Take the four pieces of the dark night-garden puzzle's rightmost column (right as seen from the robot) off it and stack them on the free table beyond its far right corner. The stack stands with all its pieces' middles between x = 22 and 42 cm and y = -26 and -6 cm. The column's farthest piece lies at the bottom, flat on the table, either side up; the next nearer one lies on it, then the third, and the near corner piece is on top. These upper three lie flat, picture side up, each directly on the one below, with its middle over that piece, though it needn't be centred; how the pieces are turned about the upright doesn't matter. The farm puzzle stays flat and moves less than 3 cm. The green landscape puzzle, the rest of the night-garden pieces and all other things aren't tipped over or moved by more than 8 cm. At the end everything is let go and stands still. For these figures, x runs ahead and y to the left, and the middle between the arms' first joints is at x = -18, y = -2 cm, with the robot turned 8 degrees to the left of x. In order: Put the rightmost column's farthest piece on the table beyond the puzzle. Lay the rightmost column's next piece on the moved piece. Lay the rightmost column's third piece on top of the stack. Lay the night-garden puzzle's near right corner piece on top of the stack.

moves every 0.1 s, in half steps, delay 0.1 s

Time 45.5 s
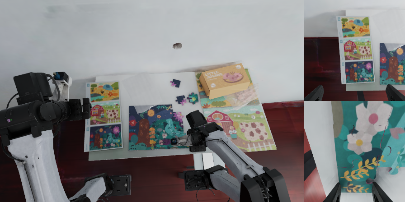C567 R551706278503600501494499600047 L430636298494588546600504505095

R504500498498500498490
R500478502
R498456506
R498442520
R497434534
R508450552
R521468563
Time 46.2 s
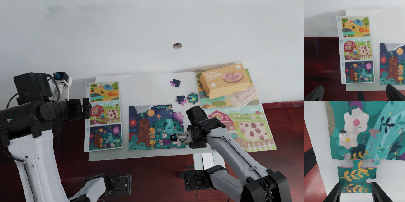C567 R550699282502600502494498600047 L430636298494588546600504505095

R535478588494502496490
R539476611
R542472629
R544472635500496500490
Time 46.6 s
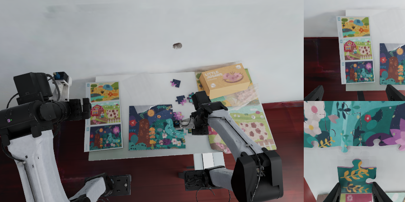C567 R554696297503600500499500600047 L430636298494588546600504505095

R544476627
R541478619
R528484602496494498490
R519490587494496498490
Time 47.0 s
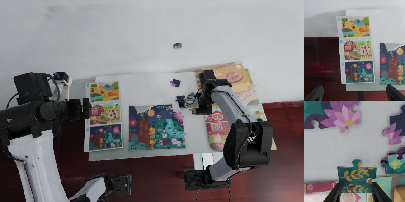C567 R560694320503600502500498600047 L430636298494588546600504505095

R511496563492498499490
R508500550492498499490
R508500529492498499490
R509498517494498498490
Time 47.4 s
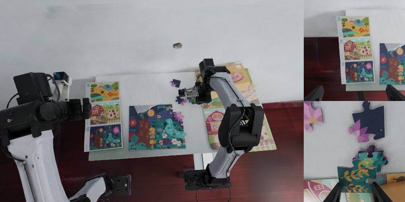C567 R561694333503600502500498600047 L430636298494588546600504505095

R508496505494498498490
R510496501
R510498499
R510498499
